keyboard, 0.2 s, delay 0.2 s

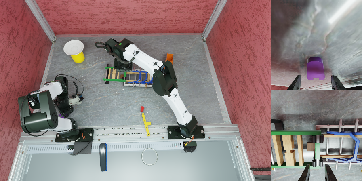R -66 807 552, 0 98 20, 100 1 -5, 26. L -412 899 314, -26 94 -22, 66 0 -75, 49. Camera 917, 0 89 46, 100 0 0

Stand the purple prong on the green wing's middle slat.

R> r1 L> d1 f4
